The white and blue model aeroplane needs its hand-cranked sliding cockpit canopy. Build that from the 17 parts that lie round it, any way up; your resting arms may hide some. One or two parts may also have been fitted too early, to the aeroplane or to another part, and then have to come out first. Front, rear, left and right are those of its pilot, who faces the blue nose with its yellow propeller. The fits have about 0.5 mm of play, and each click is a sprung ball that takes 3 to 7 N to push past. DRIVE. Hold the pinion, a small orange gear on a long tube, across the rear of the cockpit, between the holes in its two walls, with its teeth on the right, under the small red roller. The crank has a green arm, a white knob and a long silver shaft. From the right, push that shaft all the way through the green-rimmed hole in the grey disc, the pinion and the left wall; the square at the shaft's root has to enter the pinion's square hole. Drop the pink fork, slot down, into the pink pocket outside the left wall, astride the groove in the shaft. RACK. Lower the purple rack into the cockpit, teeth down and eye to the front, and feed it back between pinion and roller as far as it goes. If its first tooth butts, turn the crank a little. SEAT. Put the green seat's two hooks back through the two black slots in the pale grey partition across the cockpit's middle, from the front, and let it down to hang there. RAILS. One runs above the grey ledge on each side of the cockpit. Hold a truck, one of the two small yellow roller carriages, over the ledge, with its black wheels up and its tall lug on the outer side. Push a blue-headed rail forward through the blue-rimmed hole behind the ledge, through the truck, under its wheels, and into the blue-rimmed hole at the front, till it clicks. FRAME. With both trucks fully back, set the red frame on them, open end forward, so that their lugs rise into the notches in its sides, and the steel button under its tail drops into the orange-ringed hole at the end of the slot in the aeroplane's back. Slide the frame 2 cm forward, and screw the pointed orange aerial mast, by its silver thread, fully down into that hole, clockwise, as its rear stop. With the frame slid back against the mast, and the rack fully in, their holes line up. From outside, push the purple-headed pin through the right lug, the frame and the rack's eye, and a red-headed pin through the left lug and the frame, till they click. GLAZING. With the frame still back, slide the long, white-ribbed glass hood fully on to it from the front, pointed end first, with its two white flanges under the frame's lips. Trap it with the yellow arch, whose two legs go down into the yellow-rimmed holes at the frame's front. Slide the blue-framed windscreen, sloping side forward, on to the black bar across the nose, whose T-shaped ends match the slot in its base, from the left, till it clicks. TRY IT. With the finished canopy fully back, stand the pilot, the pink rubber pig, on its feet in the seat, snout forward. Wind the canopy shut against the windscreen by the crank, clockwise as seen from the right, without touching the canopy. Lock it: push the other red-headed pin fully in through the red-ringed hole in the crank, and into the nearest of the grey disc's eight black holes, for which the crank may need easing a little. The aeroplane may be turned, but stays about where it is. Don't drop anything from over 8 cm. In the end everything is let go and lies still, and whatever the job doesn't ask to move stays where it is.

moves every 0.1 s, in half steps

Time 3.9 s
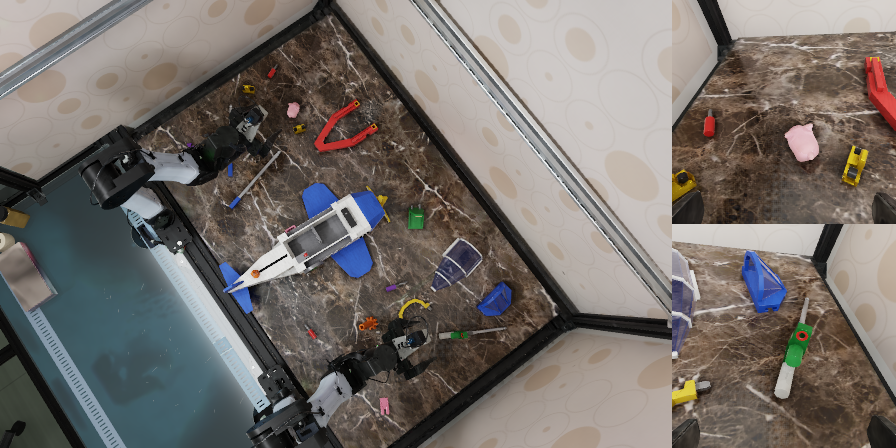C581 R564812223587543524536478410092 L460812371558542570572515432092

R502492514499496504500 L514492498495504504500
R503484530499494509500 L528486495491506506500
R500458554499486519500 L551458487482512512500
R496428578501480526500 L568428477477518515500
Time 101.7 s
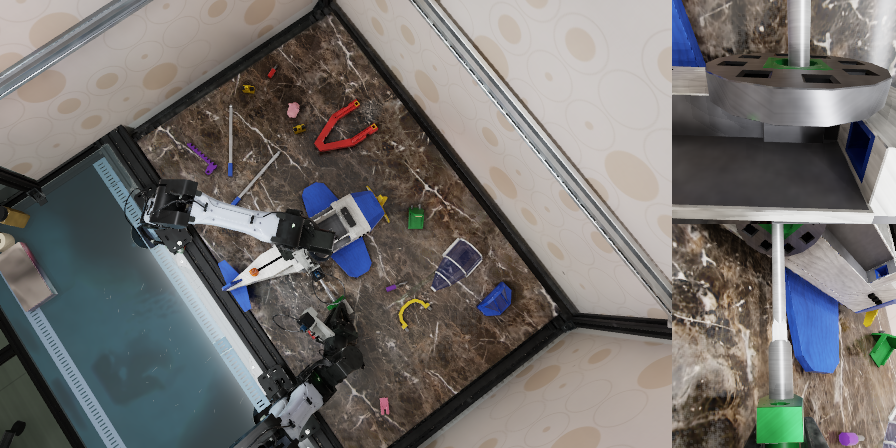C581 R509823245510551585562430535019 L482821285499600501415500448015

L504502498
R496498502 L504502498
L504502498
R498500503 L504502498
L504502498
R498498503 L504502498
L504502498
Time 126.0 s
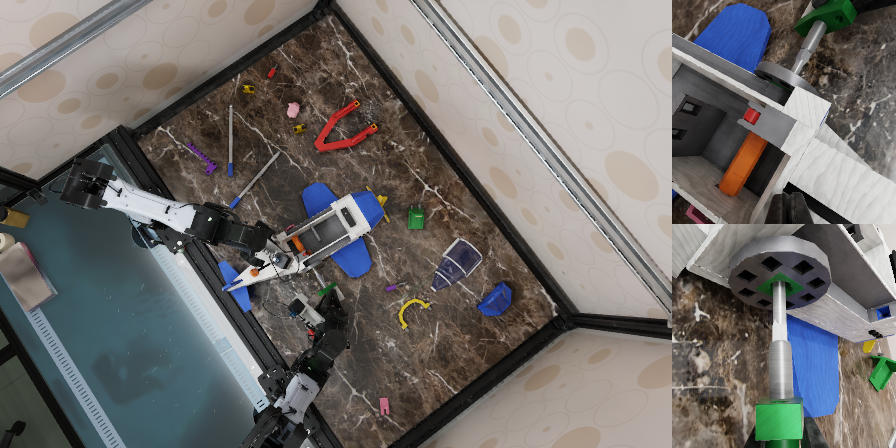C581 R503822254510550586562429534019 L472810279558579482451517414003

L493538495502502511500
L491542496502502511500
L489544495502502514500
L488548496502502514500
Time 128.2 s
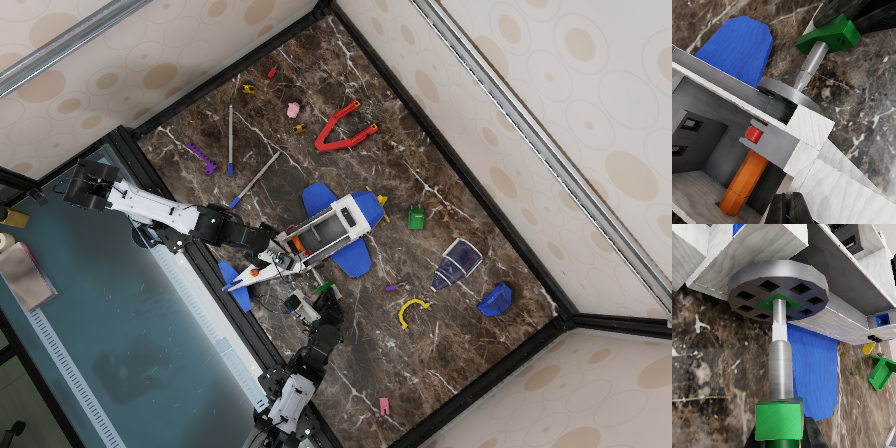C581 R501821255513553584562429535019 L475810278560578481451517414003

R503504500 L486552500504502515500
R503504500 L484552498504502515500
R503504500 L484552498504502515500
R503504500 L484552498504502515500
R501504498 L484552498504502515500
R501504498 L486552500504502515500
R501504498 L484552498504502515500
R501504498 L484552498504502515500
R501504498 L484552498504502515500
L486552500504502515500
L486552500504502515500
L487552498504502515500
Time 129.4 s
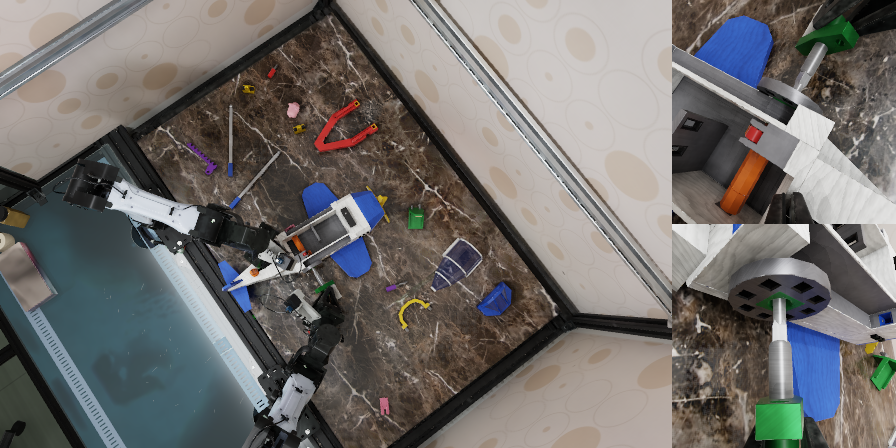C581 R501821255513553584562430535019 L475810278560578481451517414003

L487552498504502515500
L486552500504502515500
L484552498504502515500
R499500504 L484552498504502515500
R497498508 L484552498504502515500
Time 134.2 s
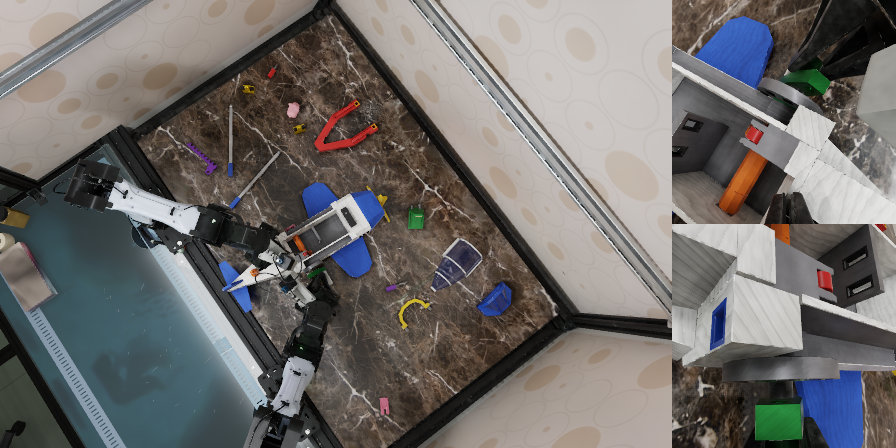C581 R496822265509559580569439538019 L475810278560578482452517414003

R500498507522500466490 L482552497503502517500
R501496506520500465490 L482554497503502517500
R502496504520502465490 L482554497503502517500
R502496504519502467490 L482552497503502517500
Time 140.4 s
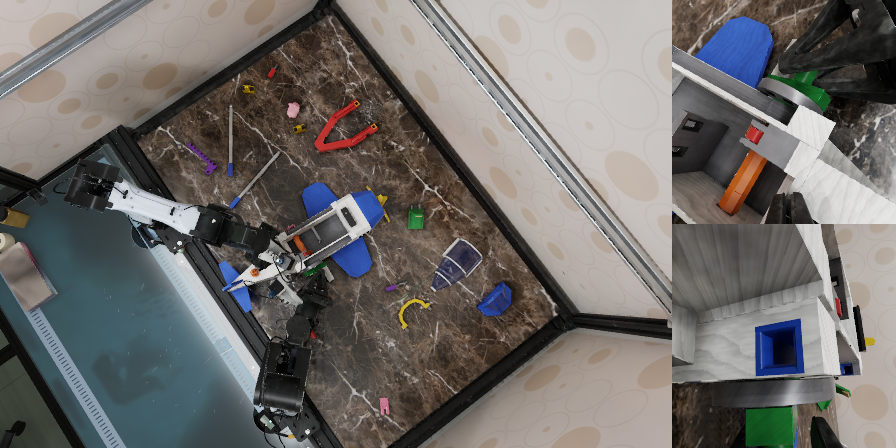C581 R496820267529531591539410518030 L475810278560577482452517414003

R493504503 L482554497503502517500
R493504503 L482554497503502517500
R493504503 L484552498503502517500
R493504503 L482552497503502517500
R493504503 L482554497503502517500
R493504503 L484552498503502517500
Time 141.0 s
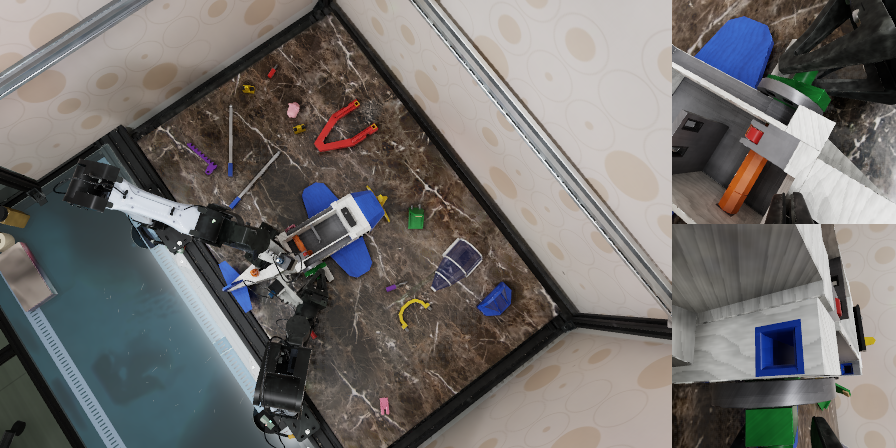C581 R496820267529531591539410518030 L475810278560577482452517414003

R493502503 L482554497503502517500
R493502503 L482554497503502517500
R493502503 L482554497503502517500
R496498495496496502500 L484554498503502517500
R499494487496496502500 L482554497503502517500
R505486469490496503500 L482554497503502517500
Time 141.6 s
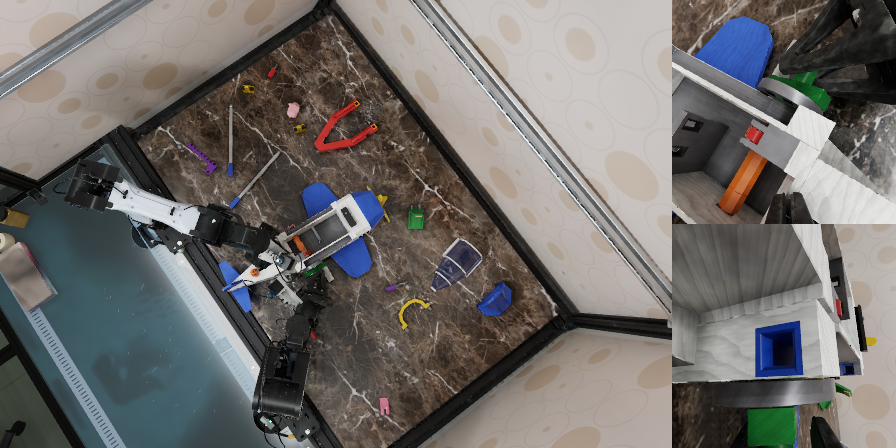C581 R495820267528533590540410520030 L475810278560577482452517414003

R512476452489496505500 L482554497503502517500
R516472440488498503500 L484552498503502517500
R525474437487502501500 L482556497503502517500
R527490445486504500500 L478564499505502521500
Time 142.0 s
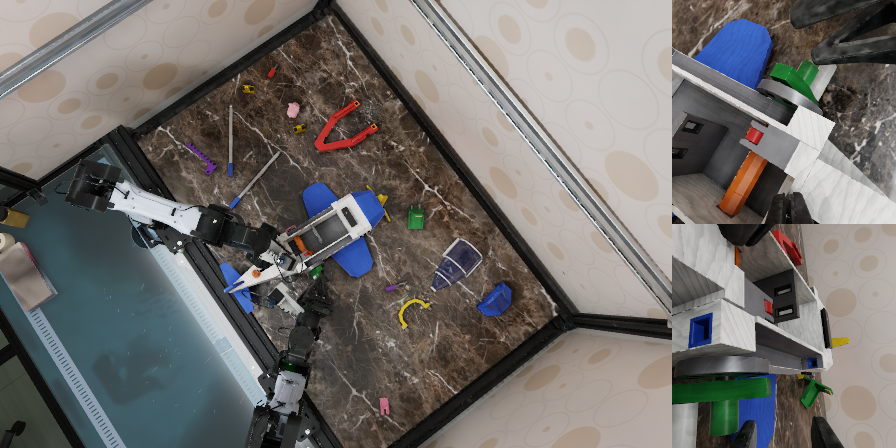C581 R497808262525529592541410517031 L476810278561577481452517414003

R518532444472502502500 L480564498505502521500
R507560456468500504500 L481562499504502518500
R504558466472502502500 L481558499504502518500
R506546475480502500500 L481558499504502518500
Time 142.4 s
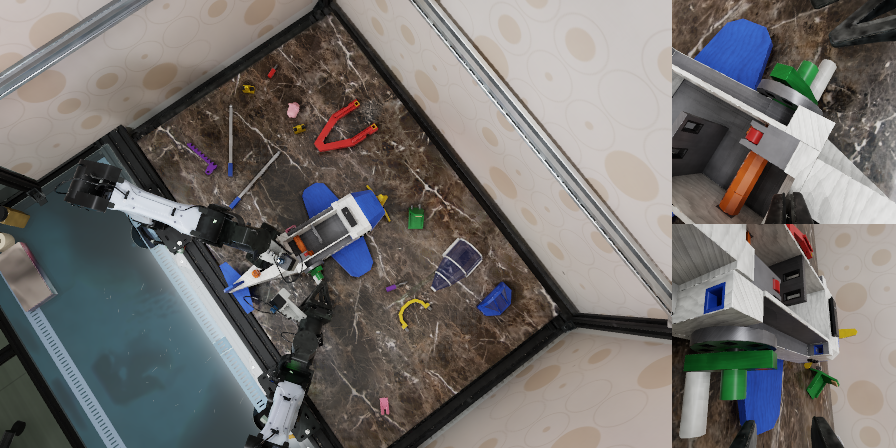C581 R497811258524536590542413524031 L476810278561577481452517414003

R508532479486504500500 L480558500504502518500
R510524480490504497500 L480558500504502518500
R511522481490504497500 L480558500504502518500
R512518484492504497500 L480558500504502518500
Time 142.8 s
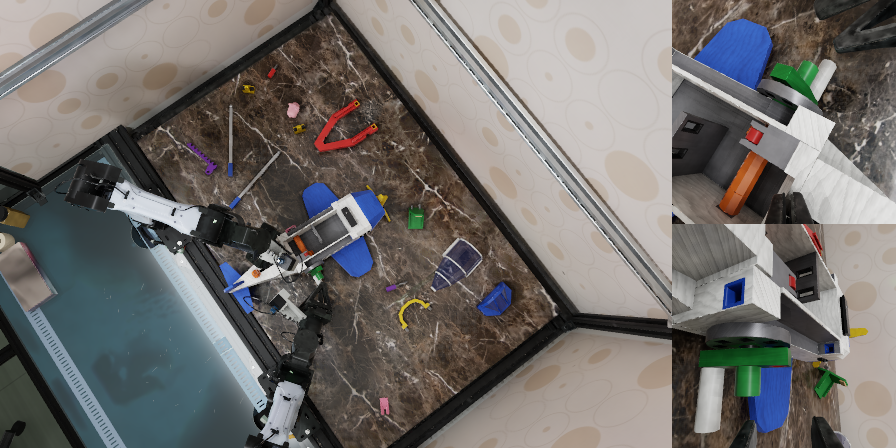C581 R497812258523539589543414527031 L476810278561577481452517414003

R512516484492506497500 L480556500504502518500
R513514485493506495500 L480556500504502518500
R513514485493506495500 L480556500504502518500
R514514483495506497500 L480556500504502518500
R513512485495506497500 L480556500504502518500
R513514485495506497500 L480556500504502518500
R513512485495506497500 L480558500504502518500
R513512485495506497500 L480558500504502518500
R513512485495506497500 L480558500504502518500
R513512485495506497500 L480558500504502518500
R513512485495506497500 L478556499504502518500
R513512485495506497500 L480556500504502518500
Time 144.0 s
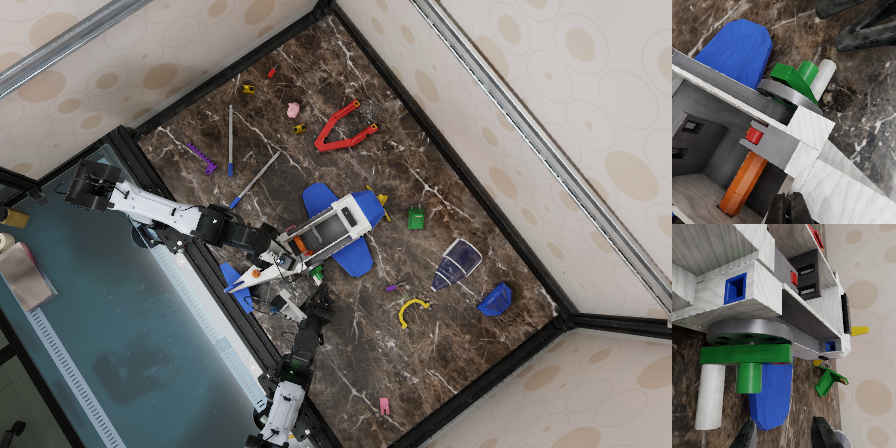C581 R498812257524539589543414527031 L476810278561577481452517414003

R509514487495504497500 L480556500504502518500
R504514488494502498500 L478558499504502518500
R501512491 L480556500504502518500
R501512491 L480556500504502518500
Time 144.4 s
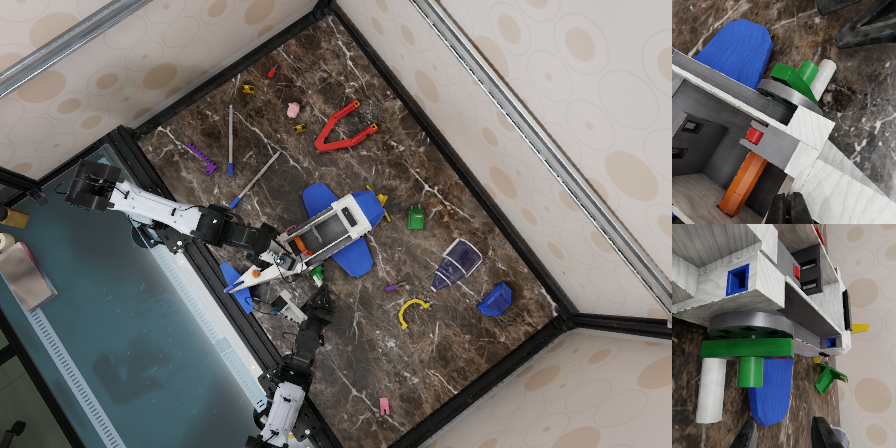C581 R498813257524540589542414527031 L476810278561577481452517414003

R503512492 L480558500504502518500
R503510492 L480556500504502518500
R503510492 L480556500504502518500
R499502477 L480556500504502518500
R494496461 L480556500504502518500
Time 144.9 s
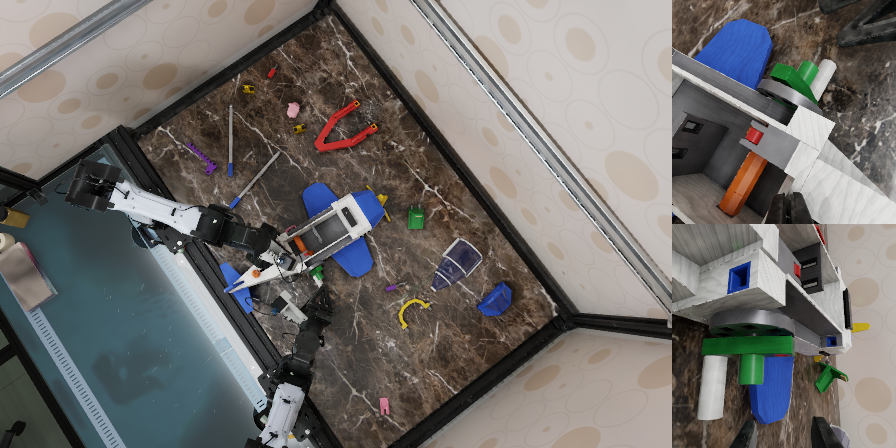C581 R498811256525539589542413526031 L476810278561577481452517414003

R506470457507514515500 L480556500504502518500
R518460461509524531500 L480556500504502518500
R537454475515534555500 L480556500504502518500
R549438491524538569500 L480558500504502518500
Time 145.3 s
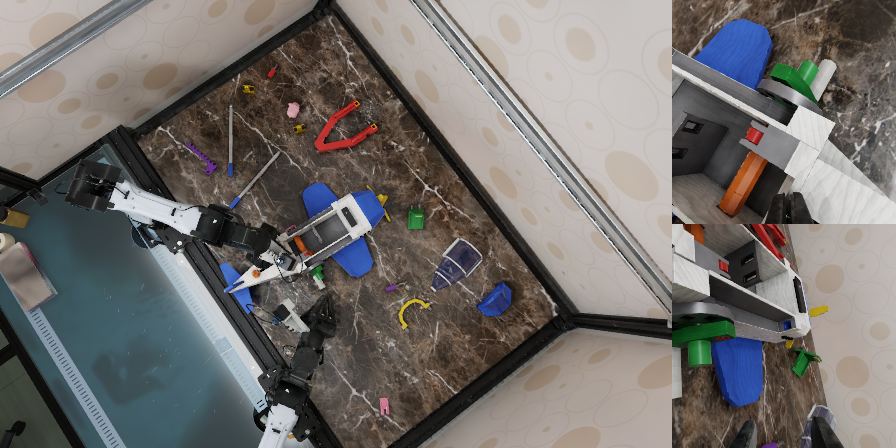C581 R502800251532530590553416509031 L476810278561577481452517414003

R543422501532530579500 L480558500504502518500
R528416505539520587500 L480556500504502518500
R483436517533494588500 L480556500504502518500
R442458530529468587500 L480556500504502518500
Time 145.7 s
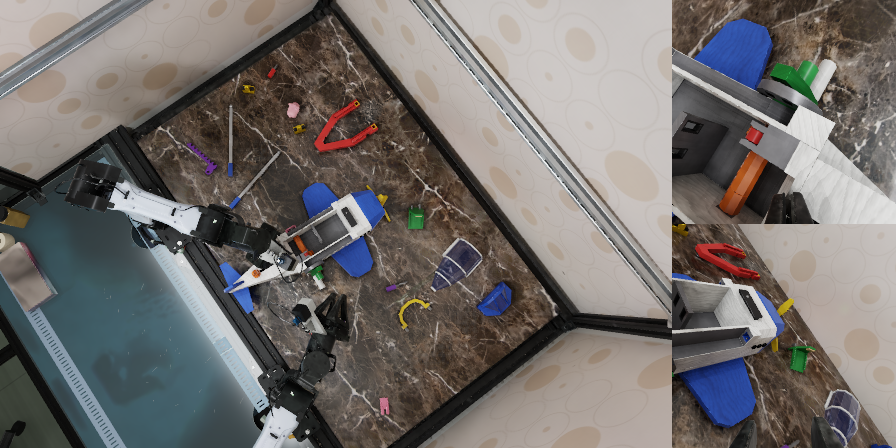C581 R507788252530526592580441490031 L476810278561577481452517414003

R403490536517442579500 L480556500504502518500
R384506535510426571500 L480556500504502518500
R376508515505418565500 L480556500504502518500
R374496493507416562500 L480556500504502518500
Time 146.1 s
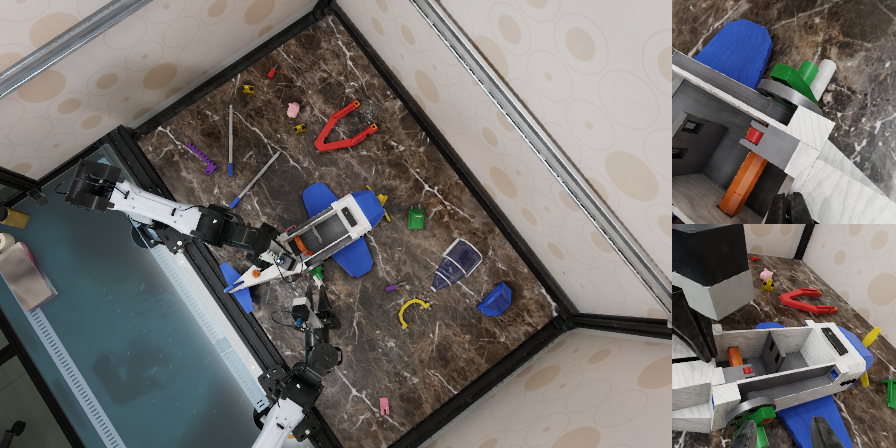C581 R492792256491529595595474517031 L476810278561577481452517414003

R396502480499428566500 L480556500504502518500
R414516475489438571500 L480556500504502518500
R470544486470472569500 L480558500504502518500
R518560498455500566500 L480556500504502518500
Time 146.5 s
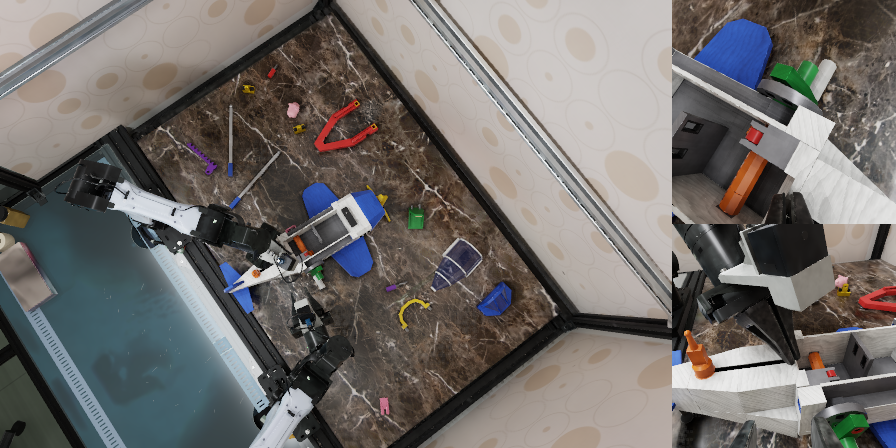C581 R484798254461528588592508538031 L476810278561577481452517414003

R560566499447528553500 L480556500504502518500
R582572492442542542500 L480556500504502518500
R586588476433550538500 L480556500504502518500
R587602461427554536500 L478556499504502518500
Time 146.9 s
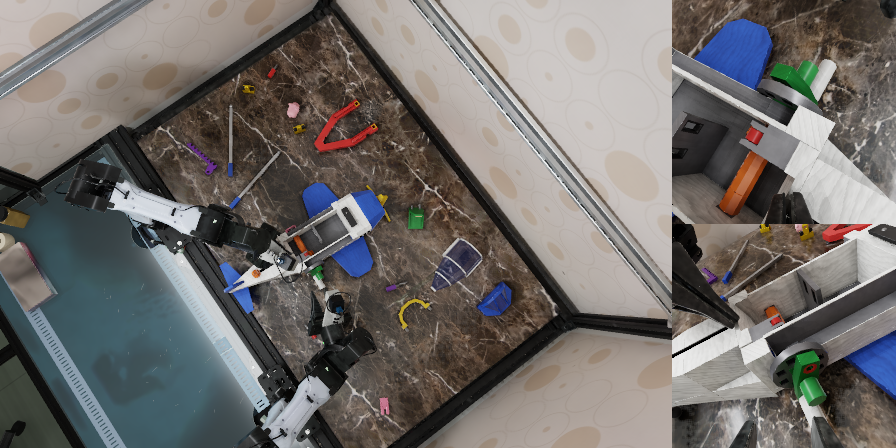C581 R497809253471544585593536513031 L476810278561577481452517414003

R556592474440540528487 L480556500504502518500
R527576490458528521487 L480558500504502518500
R506550502473514513481 L480558500504502518500
R500528510487508508488 L480556500504502518500
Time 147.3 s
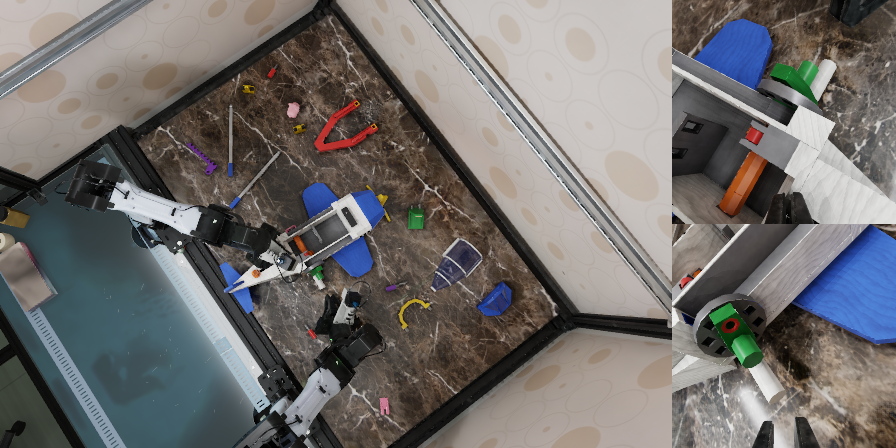C581 R502819251477559577588546491008 L476810278561577481452517414003

R493518527494504501494 L478558499504502518500
R485516546 L480556500504502518500
R480514545 L480556500504502518500
R487510535 L480556500504502518500
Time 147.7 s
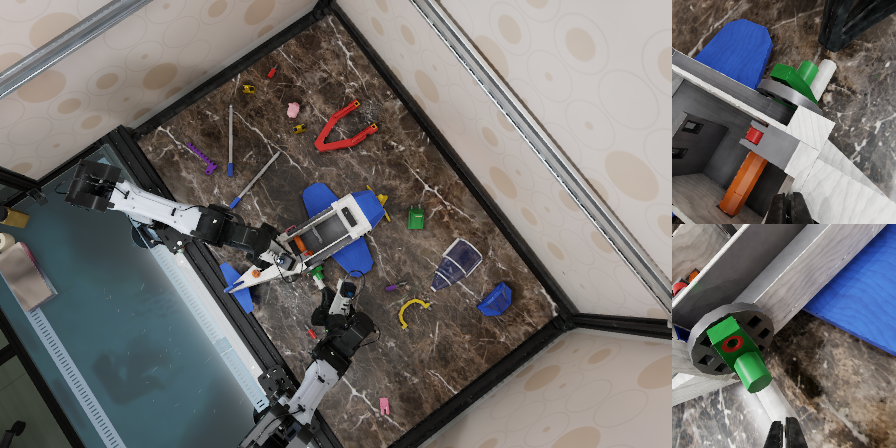C581 R499821256477560576589546491003 L476810278561577481452517414003

R496504522499506502500 L480556500504502518500
R497504515 L480556500504502518500
R496506509 L480558500504502518500
R498506506 L480556500504502518500
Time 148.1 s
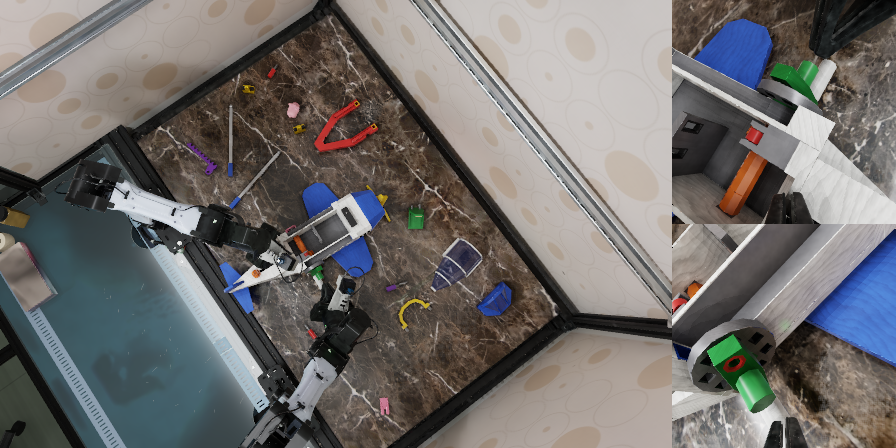C581 R499821259478560577588546489003 L476810278561577481452517414003

R498508503 L480556500504502518500
R498508503 L480556500504502518500
R498506503 L480556500504502518500
R496506502 L480556500504502518500
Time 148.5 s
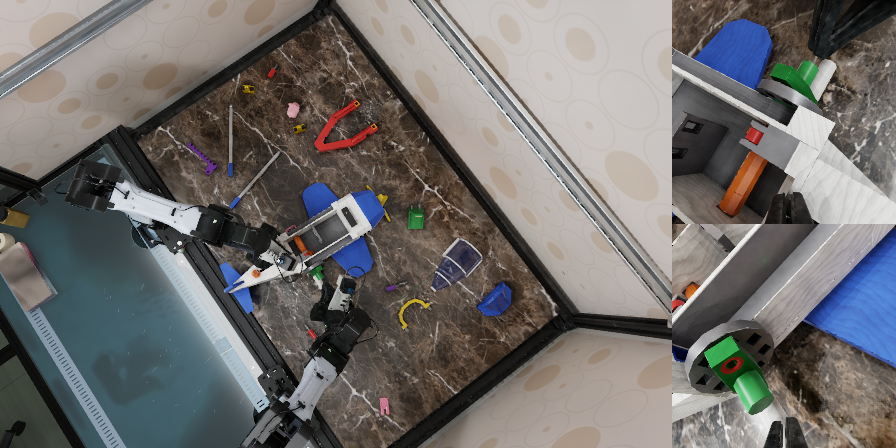C581 R499821259479560577588546489003 L476810278561577481452517414003

R496506502 L480556500504502518500
R496506502 L480556500504502518500
R496506502 L480556500504502518500
R496506502 L480556500504502518500
R496506502 L480556500504502518500
R496504502 L480556500504502518500
L480556500504502518500
L480556500504502518500
